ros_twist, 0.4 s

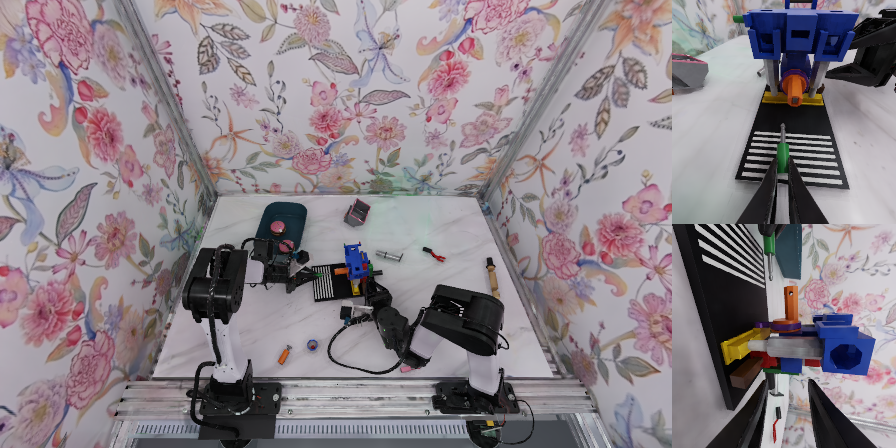R 289 -41 72, 95 27 -18, 20 -1 98, 40. L 342 136 42, 18 -89 -41, -98 -20 0, 12. Camera -124 71 882, 63 -1 -77, 0 -100 1

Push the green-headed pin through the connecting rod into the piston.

right_twist: {linear: {x: 0.000, y: 0.000, z: 0.000}, angular: {x: 0.00, y: 0.00, z: 0.00}}
right_gripper: {position: 0.041}
left_twist: {linear: {x: -0.009, y: -0.043, z: -0.023}, angular: {x: -0.03, y: 0.01, z: -0.11}}
left_gripper: {position: 0.000}
